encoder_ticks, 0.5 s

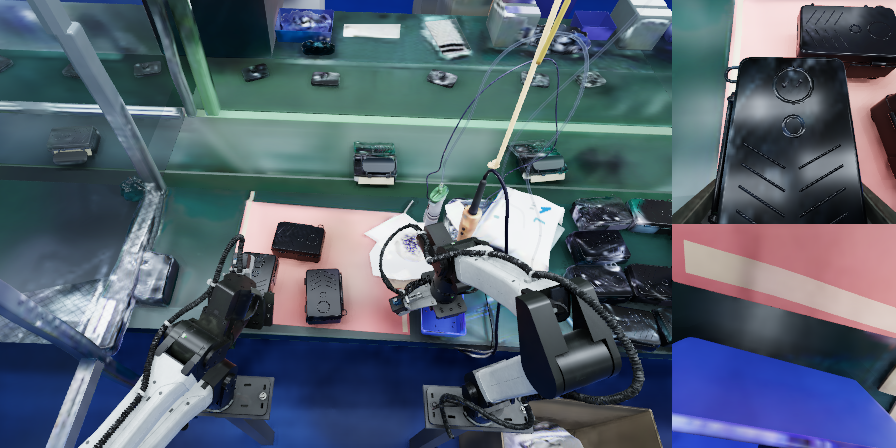R joints 20 83 42 -47 4 -85, 208 -197 17, 5 -7 -100, 96 27 2, 3. L joints -27 22 17 -41 -17 -17, 188 217 80, 72 -5 -70, -7 -100 0, 84. Camera -164 23 891, 56 2 -83, 5 -100 1
2279,2998,2526,1508,2099,1077,3,1736,2303,2242,1577,1858,1855,84

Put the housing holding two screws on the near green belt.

2276,2948,2628,1363,2095,1074,0,1946,2485,2345,1678,1999,2005,77
